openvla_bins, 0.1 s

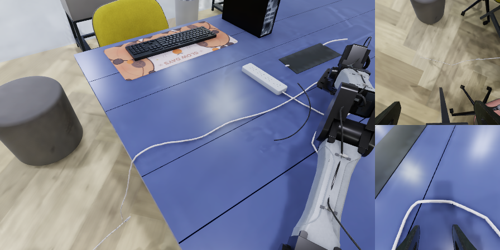R 534 -144 854, 38 -5 92, 78 55 -29, 42. L -694 49 283, -10 25 96, 98 -14 13, 92. Camera 565, 0 -68 -74

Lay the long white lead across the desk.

128 128 128 128 128 128 139 128 128 128 128 128 128 255
